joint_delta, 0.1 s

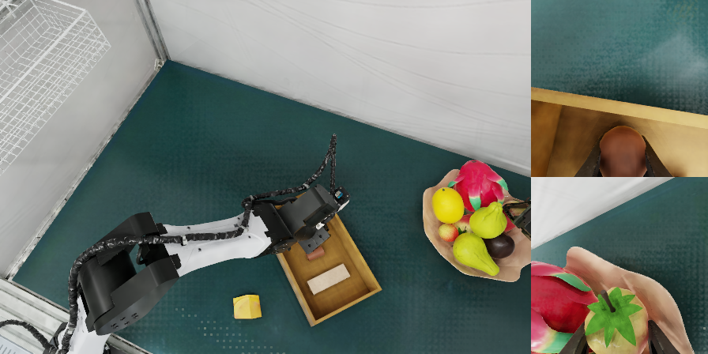R joints -18 147 132 -45 -29 7, 598 -404 70, 56 33 -76, -15 -87 -48, 48. L joints -37 127 85 -14 -2 -3, 433 -17 20, 47 -31 -83, -54 -84 0, 31. Camera 158 -15 774, 41 19 -89, 39 -92 -2

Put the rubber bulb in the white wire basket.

R490469499495477502496 L499466535431500500495
